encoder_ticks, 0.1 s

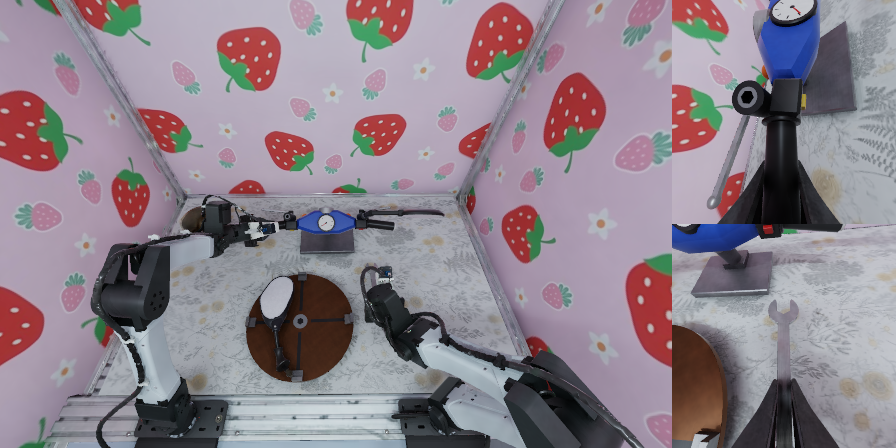R joints 37 70 22 4 22 26, 279 -175 69, 74 10 -66, 6 -99 -8, 14. L joints -5 118 72 9 38 76, 513 156 101, 57 -67 -47, -72 -14 -68, 29. Camera -51 -57 802, 63 0 -77, -1 -100 0
2468,2843,2293,2091,2296,2347,14,1995,3394,2870,2156,2482,2909,29

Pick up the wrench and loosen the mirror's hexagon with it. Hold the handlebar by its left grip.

2547,2901,2423,1966,2442,2570,0,1994,3394,2869,2157,2481,2908,0
